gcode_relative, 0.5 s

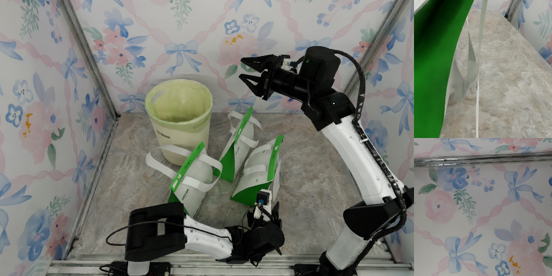R 408 -13 528, 56 83 -3, -5 0 -100, 46. L 182 -127 165, 85 -47 -24, -39 -86 32, 28. Camera -143 84 899, 64 1 -77, 1 -100 0

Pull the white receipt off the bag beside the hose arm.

T2 G91 G1 X18.6 Y-17.9 Z-7.7 A-0.1 B-0.2 C-0.4 S28.0
